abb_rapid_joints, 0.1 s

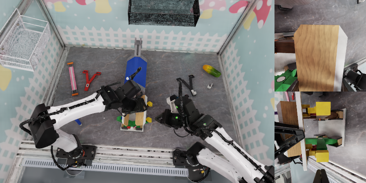R joints 41 45 42 -43 -20 57, 144 -103 181, 25 69 -68, -3 -70 -71, 0. L joints -54 85 68 -40 10 -57, 197 -20 164, 16 -54 -83, -4 -84 54, 55. Camera -145 -12 944, 49 2 -87, 6 -100 1
T_ROB_R: MoveAbsJ [41.0,45.4,41.9,-43.1,-20.4,56.7], vmax, fine, tool0;
T_ROB_R: g_MoveTo 0.0;
T_ROB_L: MoveAbsJ [-54.3,84.8,67.6,-39.8,10.2,-57.2], vmax, fine, tool0;
T_ROB_L: g_MoveTo 55.3;

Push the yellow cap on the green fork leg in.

T_ROB_L: MoveAbsJ [-54.4,85.8,66.9,-38.9,10.6,-57.3], vmax, fine, tool0;
T_ROB_L: g_MoveTo 13.9;
